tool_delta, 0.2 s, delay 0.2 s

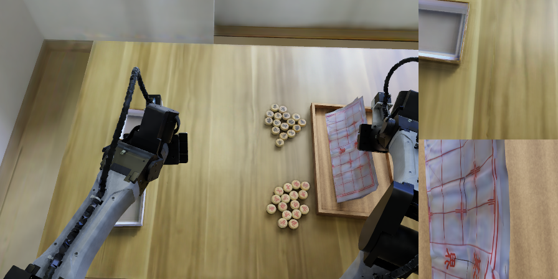R 422 834 480, 6 88 47, 99 0 -12, 8. L -113 734 414, -2 77 63, 100 0 2, 93. Camera 959, 0 87 50, 100 0 0

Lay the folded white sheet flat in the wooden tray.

R485535537502502498492 L500500500500500500501
